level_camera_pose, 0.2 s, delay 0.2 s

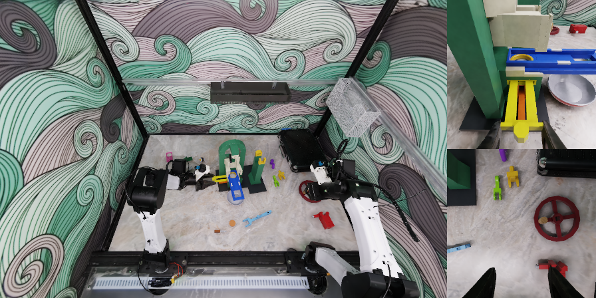R 377 697 362, -8 88 46, 99 1 15, 55. L -54 823 487, 95 28 17, 18 0 -98, 41. Camera 887, 0 76 64, 100 0 0
R594674341492588546599501515055 L487706372595528517518500402041

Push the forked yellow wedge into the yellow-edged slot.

R594674341492588546599501515056 L488706372595527517518500402038
